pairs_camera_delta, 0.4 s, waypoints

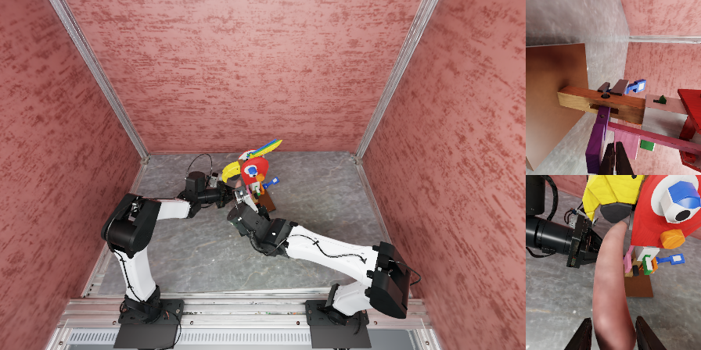R -52 118 757, -25 -25 93, 91 -39 14, 34. L -103 72 934, 88 -8 47, 28 -70 -65, 0. Camera 889, 0 -64 -77

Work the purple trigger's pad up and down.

R: position x=+1 y=+1 z=+1 rotation rx=+0.0 ry=-0.1 rz=-0.1 grip=-34 | L: position x=-6 y=+10 z=+12 rotation rx=+0.5 ry=+0.8 rz=+0.3
